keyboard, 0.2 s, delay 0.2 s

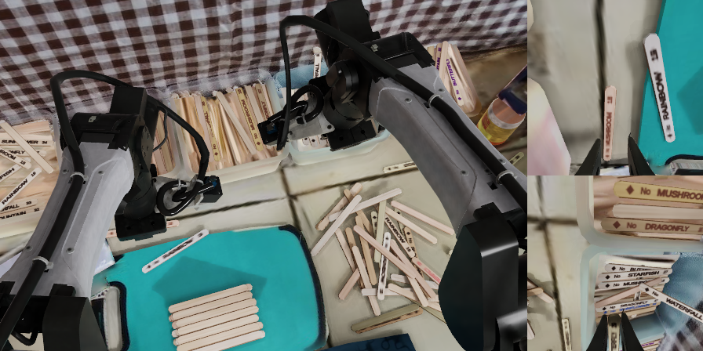R 101 658 401, -10 95 30, -32 -32 89, 10. L -169 722 268, -3 100 -2, 25 -1 -97, 22. Camera 758, 1 90 43, 100 -1 0

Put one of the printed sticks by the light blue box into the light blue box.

R> a1 f26 w8 x4 L> d1 r1 s3 j1
